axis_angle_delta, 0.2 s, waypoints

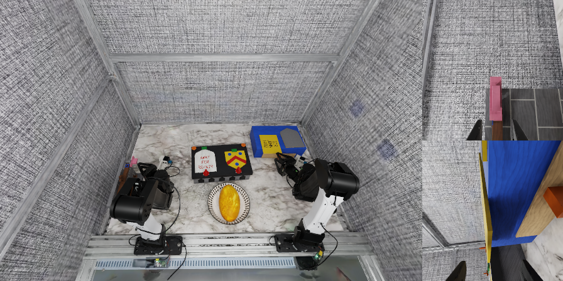R 392 -290 94, 90 41 -14, -13 -4 -99, 53. L 306 409 160, 60 80 0, 0 0 -100, 27. Camera -133 81 889, 63 -1 -77, -1 -100 0

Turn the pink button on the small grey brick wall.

right position: 0.0 0.0 0.4; rotation: -0.35 -0.94 -0.05 1.2; gripper: 5.2
left position: 0.0 0.0 0.0; rotation: 0.05 -0.16 -0.99 0.5; gripper: 2.8
